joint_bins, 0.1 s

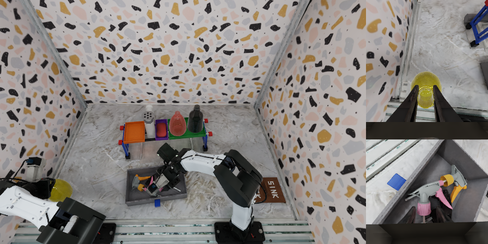R joints 49 105 63 -32 -29 -84, 181 31 49, -20 50 -84, 70 67 23, 42. L joints 72 55 47 -63 36 62, 152 452 174, 65 7 -76, 7 -100 -2, 26. Camera -128 -58 873, 64 -2 -77, -1 -100 1

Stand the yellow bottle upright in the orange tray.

130 124 130 123 129 130 117 118 126 130 127 126 121 39
